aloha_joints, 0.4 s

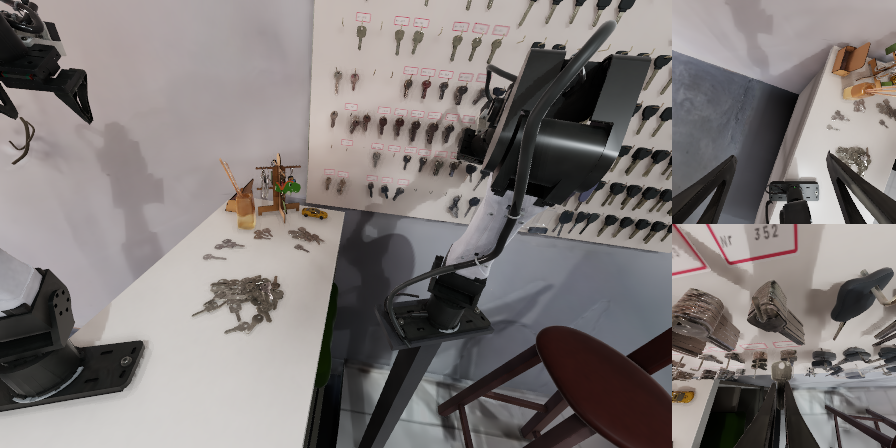R joints -41 68 59 -27 -21 -5, 311 -500 251, 81 -22 -54, -35 -93 -13, 6. L joints 12 77 98 -86 6 11, 267 351 307, 45 0 -89, -1 -100 0, 92. Camera -261 11 415, 81 -25 -52, -23 -97 11
[0.210, 1.339, 1.710, -1.496, 0.103, 0.198, 1.00, -0.713, 1.188, 1.023, -0.469, -0.361, -0.093, 0.07]

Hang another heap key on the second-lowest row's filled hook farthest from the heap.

[0.210, 1.339, 1.710, -1.496, 0.103, 0.198, 1.00, -0.731, 1.203, 1.015, -0.448, -0.375, -0.107, 0.02]
